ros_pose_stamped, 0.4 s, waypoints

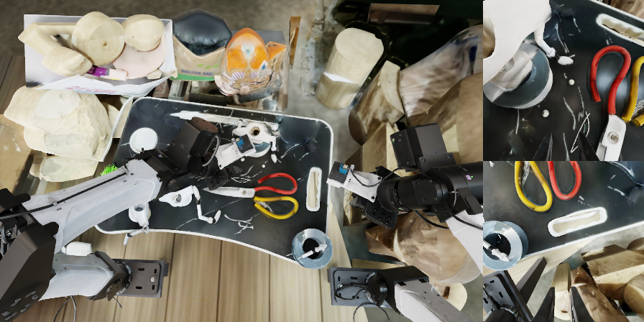R 184 -235 128, 8 26 -96, 91 -40 -3, 18. L 278 34 55, 24 -59 -77, -92 -38 0, 27. Camera 68 -5 712, 32 4 -95, 4 -100 -3
right_pose: {position: {x: 0.1844, y: -0.2345, z: 0.1275}, orientation: {x: -0.830, y: -0.539, z: -0.108, w: 0.089}}
right_gripper: {position: 0.0177}
left_pose: {position: {x: 0.2778, y: 0.0336, z: 0.0550}, orientation: {x: 0.782, y: -0.522, z: 0.282, w: 0.190}}
left_gripper: {position: 0.0274}

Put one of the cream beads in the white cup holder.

right_pose: {position: {x: 0.1916, y: -0.2410, z: 0.1316}, orientation: {x: -0.836, y: -0.534, z: -0.108, w: 0.068}}
right_gripper: {position: 0.0180}
left_pose: {position: {x: 0.2913, y: -0.0195, z: 0.0419}, orientation: {x: 0.715, y: -0.575, z: 0.334, w: 0.217}}
left_gripper: {position: 0.0282}
